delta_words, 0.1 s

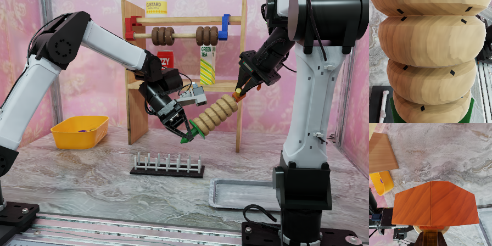R 150 121 819, -45 77 45, 61 64 -46, 13. L 11 242 804, 62 64 -46, -13 -49 -86, 20. Camera 358, 0 25 97, 100 0 0

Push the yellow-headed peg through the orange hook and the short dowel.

R right 2 away 4 tipaway 0 close 13 L near 1 tipaway 0 close 12
